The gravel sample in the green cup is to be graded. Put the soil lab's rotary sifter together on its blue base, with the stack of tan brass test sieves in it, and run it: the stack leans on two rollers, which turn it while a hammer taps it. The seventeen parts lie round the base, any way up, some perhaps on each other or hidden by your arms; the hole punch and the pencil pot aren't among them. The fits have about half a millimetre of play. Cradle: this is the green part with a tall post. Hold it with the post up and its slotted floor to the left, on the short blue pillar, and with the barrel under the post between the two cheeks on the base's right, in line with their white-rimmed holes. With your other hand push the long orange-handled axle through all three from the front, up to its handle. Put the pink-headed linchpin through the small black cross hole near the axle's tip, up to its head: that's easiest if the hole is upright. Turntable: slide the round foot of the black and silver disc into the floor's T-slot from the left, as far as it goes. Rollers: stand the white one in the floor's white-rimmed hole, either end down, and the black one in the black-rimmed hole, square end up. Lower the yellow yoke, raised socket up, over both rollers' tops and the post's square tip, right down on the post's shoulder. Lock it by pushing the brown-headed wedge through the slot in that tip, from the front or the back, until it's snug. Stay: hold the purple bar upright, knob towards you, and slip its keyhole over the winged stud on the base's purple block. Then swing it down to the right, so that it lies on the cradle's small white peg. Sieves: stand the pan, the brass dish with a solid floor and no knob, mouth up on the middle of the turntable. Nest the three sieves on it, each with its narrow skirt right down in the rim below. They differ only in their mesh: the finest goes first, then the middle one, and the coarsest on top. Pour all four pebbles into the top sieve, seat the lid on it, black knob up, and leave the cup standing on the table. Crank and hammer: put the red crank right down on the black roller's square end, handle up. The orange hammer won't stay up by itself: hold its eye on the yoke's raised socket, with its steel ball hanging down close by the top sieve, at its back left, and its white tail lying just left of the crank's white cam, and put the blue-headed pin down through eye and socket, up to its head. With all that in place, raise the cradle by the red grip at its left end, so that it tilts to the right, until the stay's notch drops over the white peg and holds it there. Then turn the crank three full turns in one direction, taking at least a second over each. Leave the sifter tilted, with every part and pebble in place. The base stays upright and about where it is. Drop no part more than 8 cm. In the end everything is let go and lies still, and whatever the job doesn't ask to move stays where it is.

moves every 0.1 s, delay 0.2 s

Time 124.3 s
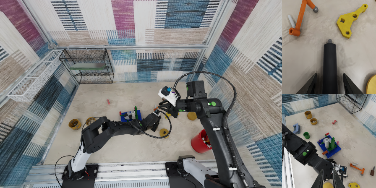C551 R522620326424556534541501591015 L528696337551571548576489436045

L501500500500500500460
L500500500500500500460
L500500499500500500476
L500500499500499500477
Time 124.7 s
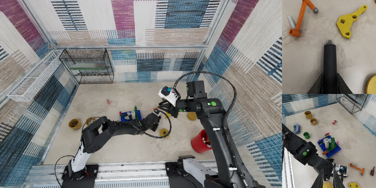C551 R522620326424556534541501591015 L528696337552571548576489436024

L500500500500500500477
L500500500500500500477
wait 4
R510495500499498500500
R519489500499497499500
R527482506499498500500 L496488496497498501490
R527481505499498502500 L491475493494496503490
R515489498498497503500 L488462488491494502490
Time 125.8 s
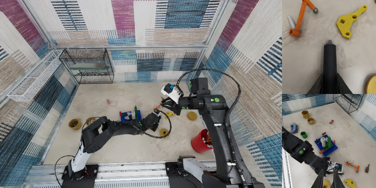C551 R529616330427557537544498590015 L528696337552571548576489436023

R503496491497496503500 L484450485489491500490
R495501486496495503500 L485441483488490497490
R494500488497496504500 L490451486492492496490
R494499490497496504500 L489455483490492496490
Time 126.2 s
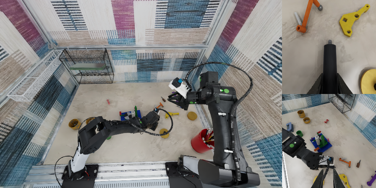C551 R535613333427557538545497589015 L525690335547576545579486441023

R495499492497497504500 L486458479488491496490
R496500493497498503500 L484453477486490496490
R498500496 L488456482490492495490
L486452482490491494490
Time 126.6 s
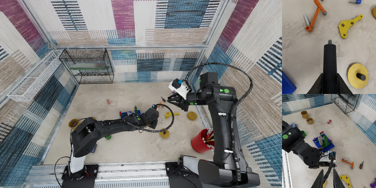C551 R534613331425556536543500590015 L522680332545579542584479449023

L481454480488490495490
L478455479487489496490
L475451480486488495490
L470450480485487494490
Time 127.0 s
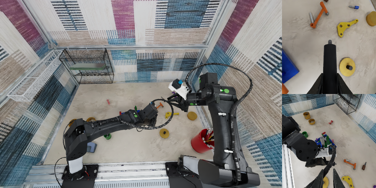C551 R533613330424555534542502591015 L519669328544581538587472459023

L470457482485488495490
L466459483484487495490
L462461485483486495490
L465467486485488496490
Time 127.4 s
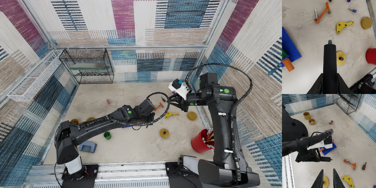C551 R533613330424555534542502591015 L513656324545584531589462474023

L462466486484488495490
L460466485483487495490
L466472487485489496490
L463471487484488495490
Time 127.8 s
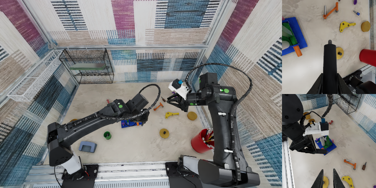C551 R533613330424555534542502591015 L503648323545586525589456491023

L460472487482487494490
L466478487485490495490
L464477488485489495490
L464478488483488494490
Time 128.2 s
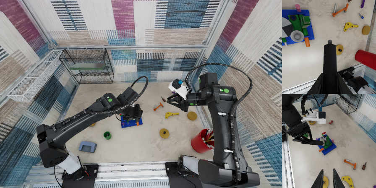C551 R533613330424555534542502591015 L493643324545587519588453510023

L460479490480486493490
L456480494479484493490
L459483494479484493490
L464486493478485492490
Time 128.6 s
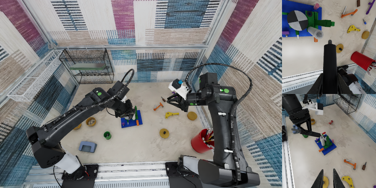C551 R533613330424555534542502591015 L483640326547587512582452530023

L469490494477485492490
L473493496477485492490
L480499500476485492490
L485506503475485492490
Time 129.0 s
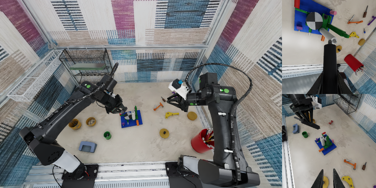C551 R533613330424555534542502591015 L473638329551586506573453550023

L492512506474484493490
L496512508474484492490
L504511510475483492490
L509512512475483491490
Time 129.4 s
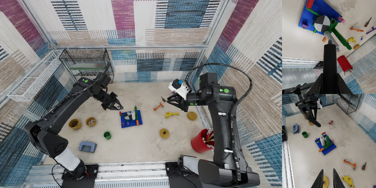C551 R533613330424555534542502591015 L467641335556583498560461569024

L517514514476483492490
L523515517476483492490
L518508510482488493490
L521508508483489494490
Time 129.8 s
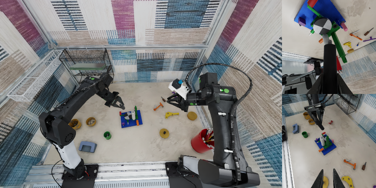C551 R533613330424555534542501591015 L471650344562578490544476586024

L523507506484490494490
L521504505486491495490
L520508503486493495490
L518507500487494496490
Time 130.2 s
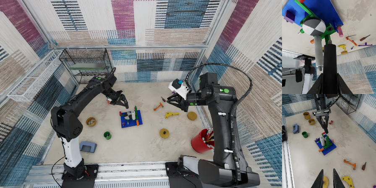C551 R533613330424555534542501591015 L475654350566575489535483592024

L517506500488495496490
L513502496490497497490
L510502493491498497490
L507502491492499498490
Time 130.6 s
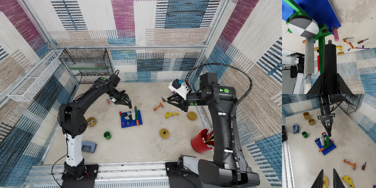C551 R533613330424555534542501591015 L480659354568572487529489595024

L506503491493500498490
L505507490492500499490
L505508490492501499490
L505508490491501499490
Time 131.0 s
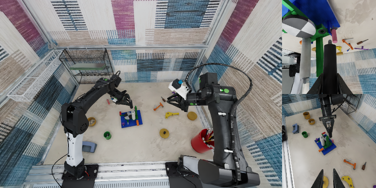C551 R533613330424555534542501591015 L481660354569572488528489595024

L505508489491501499490
L505503489493501499490
L504498488494501499490
L504495488494501498490
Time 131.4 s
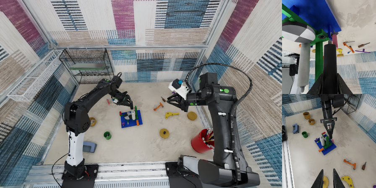C551 R533613330424555534542501591015 L482664355568572485529493595024

L503495488494500498490
L503495489494500498490
L503495489494500498490
L502496489495500499490
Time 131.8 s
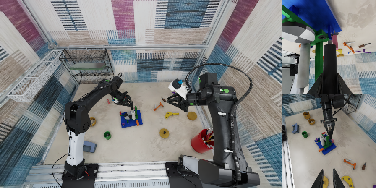C551 R533613330424555534542501591015 L482664355568572485529492595024

L501497490495500500490
L499497493497500500490
L498498495
L498498498
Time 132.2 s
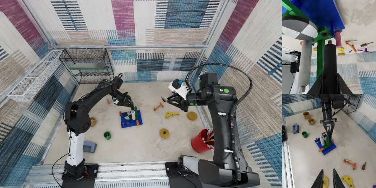C551 R533613330424555534542501591015 L483664353569570482529496596024

L498499499
L499498499
L499498500
L499497500
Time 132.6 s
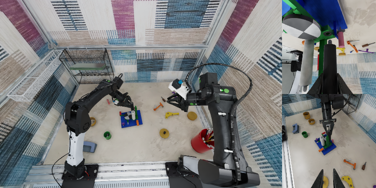C551 R533613330424555534542501591015 L483664352569570481529498596024

L499496501
L499496501
L500497501
L500498501
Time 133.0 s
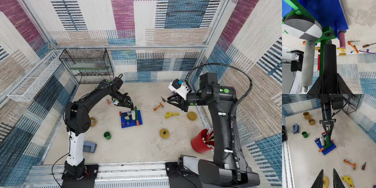C551 R533613330424555534542501591015 L483664352569570481529498596024

hold
hold
hold
hold
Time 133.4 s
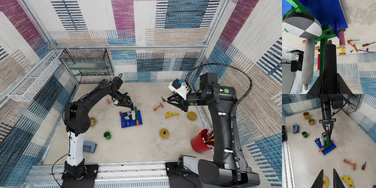C551 R533613330424555534542501591015 L483663352569570481529497596024

L500503501499500501490
L501506500
L501509500498500501490
L501511500497500501490
L501511500497500501490
L501511500497500501490
L501511500497500501490
L500511500497500501490
L500511500497500501490
L501511500497500501490
L500509500
L500505500
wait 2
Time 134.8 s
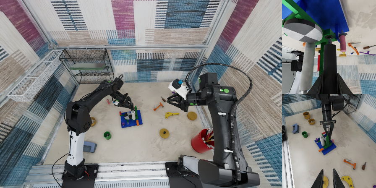C551 R533613330424555534542501591015 L483666352568570479529500596024

hold
L501500500
L501502500
hold
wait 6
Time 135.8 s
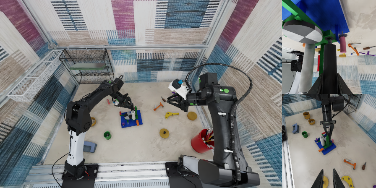C551 R533613330424555534542501591015 L483667352568570479529500596024

hold
L501502499499501500490
L501505499
L501505499
L500503499
hold
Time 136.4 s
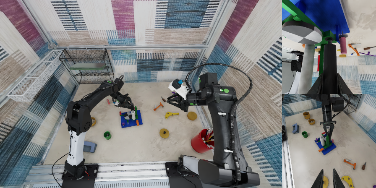C551 R533613330424555534542501591015 L483668352568570479529501596024

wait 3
L500503501500501500490
L500505501
L500507501500502501490
L500509501
L500508501
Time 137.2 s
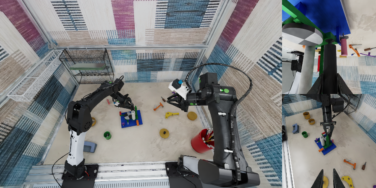C551 R533613330424555534542501591015 L483668352568570478530501596024

L500505500
L500501500
hold
L500501500500501500514
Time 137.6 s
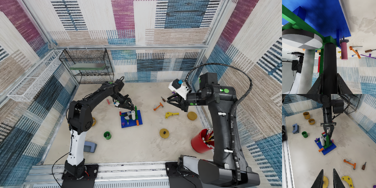C551 R533613330424555534542501591015 L483670352568570477530502595024

L500501500500501500513
L500501500500501500512
hold
hold
L500497501
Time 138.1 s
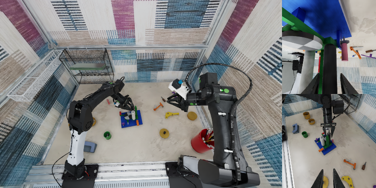C551 R533613330424555534542501591015 L483671352568570477531502595035

L500497501
hold
hold
hold
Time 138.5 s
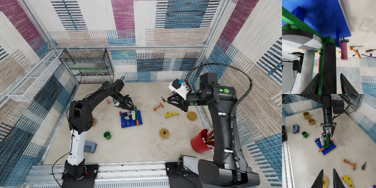C551 R533613330424555534542501591015 L483670352568570477531501595035

hold
R507513504500497493518 L491492500499500501500
R514526509499494486518 L482484500498501501500
R513524508499494487510 L483485500
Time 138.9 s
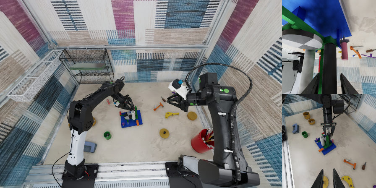C551 R533613330424556534542501591019 L483670351567570476531502595035

R517527508499493484500 L479484505500500501500
R519527507500492482500 L478484508500499501500
R517521505501493484500 L482487507
R519526508499493483500 L487493504
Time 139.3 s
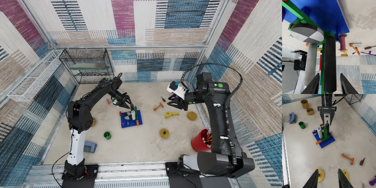C551 R537623334431567527535498594033 L479664353567570477532501595035

R521530509498492481500 L492500498
R518524508499493484500 L496503497
R520528509498493483500 L497503499
R521529509498492482500 L497502500
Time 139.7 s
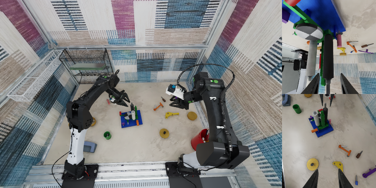C551 R543633338441578521528495596033 L477661354567570477532500595035

R518524508499493484500 L497502500
R520528511499492483500 L497502501
R521530513499491481500 L497502501
R517525511499492484500 L497502501
